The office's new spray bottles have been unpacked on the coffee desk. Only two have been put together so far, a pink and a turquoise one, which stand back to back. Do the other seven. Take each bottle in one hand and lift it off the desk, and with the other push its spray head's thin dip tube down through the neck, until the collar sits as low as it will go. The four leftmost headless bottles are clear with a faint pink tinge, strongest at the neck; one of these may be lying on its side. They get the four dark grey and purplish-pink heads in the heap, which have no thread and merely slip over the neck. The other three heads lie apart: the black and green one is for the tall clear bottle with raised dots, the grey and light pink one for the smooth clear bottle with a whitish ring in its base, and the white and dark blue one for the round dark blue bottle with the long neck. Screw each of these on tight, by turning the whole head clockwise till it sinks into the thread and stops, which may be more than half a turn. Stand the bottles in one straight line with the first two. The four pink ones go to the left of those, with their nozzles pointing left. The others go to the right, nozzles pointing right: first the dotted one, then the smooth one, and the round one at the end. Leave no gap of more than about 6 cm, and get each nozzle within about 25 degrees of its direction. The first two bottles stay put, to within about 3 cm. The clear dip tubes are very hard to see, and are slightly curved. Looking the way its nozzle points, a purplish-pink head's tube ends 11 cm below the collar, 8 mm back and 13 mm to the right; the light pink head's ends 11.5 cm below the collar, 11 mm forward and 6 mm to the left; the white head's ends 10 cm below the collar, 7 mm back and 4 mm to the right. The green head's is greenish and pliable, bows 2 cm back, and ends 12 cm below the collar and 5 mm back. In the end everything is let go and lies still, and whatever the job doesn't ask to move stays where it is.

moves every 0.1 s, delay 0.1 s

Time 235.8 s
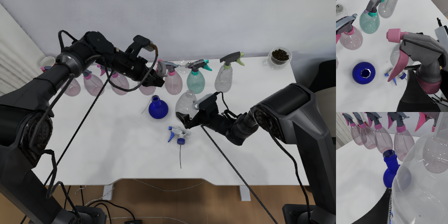C561 R502680348431539561572528563084 L484637352562578509556464425033

R503489493498502504490 L539470506510512486490
R503489493498502504490 L541468506510513485490
R502489493498501504490 L538471505509512486490
R502489493498501504490 L540471505510512485490
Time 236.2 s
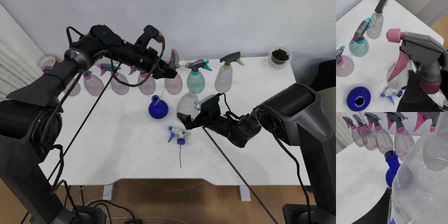C561 R503678346431539561573532561084 L495630355573568508543464417033

R501489493498501504490 L542471505510513485490
R501490494498501504490 L538473504510512486490
R499490496499501504490 L536477502509511487490
R498491498499501503490 L533482501508510489490
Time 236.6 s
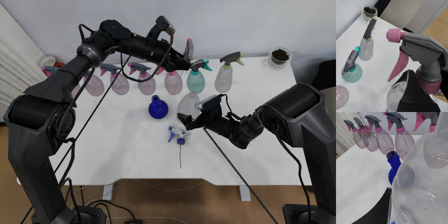C561 R503677344431540561572536559084 L506625358582557505529467410033

R498491499500501503490 L530484500507509490490
R498492499 L526485499506508491490
R499493499500501502490 L522485498505507492490
R499493499 L519485498505506493490
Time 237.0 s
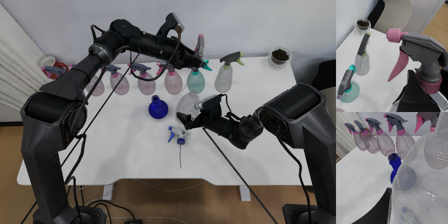C561 R502676344431539561572539557084 L513624359586551502521469407033

R499494499 L517487497504505494490
R499495499 L515489496504505494490
R498495500500500501490 L515491496504505494490
R498495500 L515491496504504495490
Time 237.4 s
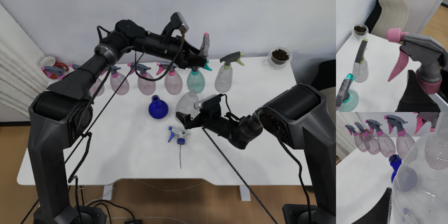C561 R502675344431538561572539557084 L517624359588548501517471406033

R498496501 L513490496503504495490
R499497501 L511489497503503496490
R499497501 L508487498503502496490
R499496501 L507487497503502496490
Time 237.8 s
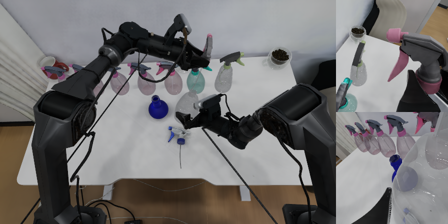C561 R502675344431538561572540556084 L519625359589546500515471405033

R499496501 L507487497503502496490
R499497501 L506487497503502497490
R499498500 L505489497502502498490
L503492498
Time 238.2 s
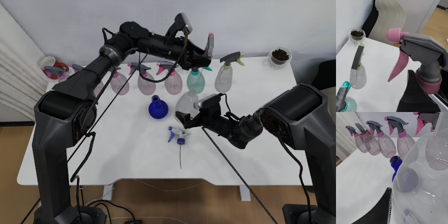C561 R501674344431538561572540557084 L520624359590545499513472405033

L501495498
L500498498
hold
hold
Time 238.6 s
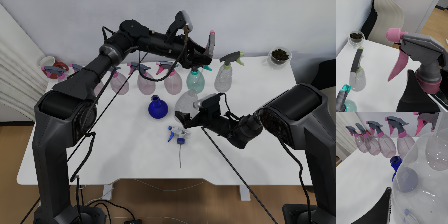C561 R501674344431538561572540557084 L521622359590544499512473405033

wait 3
L499500502
L499501503
L499501503
L498504503
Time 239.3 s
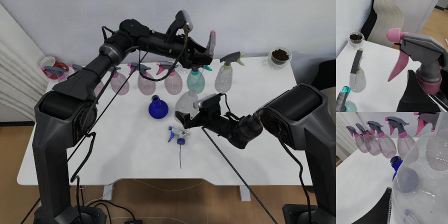C561 R501674344431538561572540557084 L521621359590543499511473404033

L498507502
L497508502
L497511501
L496513501
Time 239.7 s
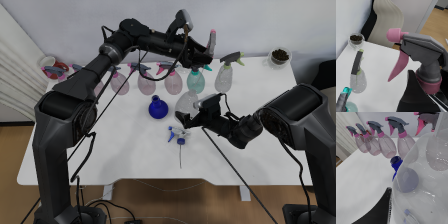C561 R501674344431538561572540557084 L521621358590543499511474404033

L495515501
L494515502
L494515502
L494514503
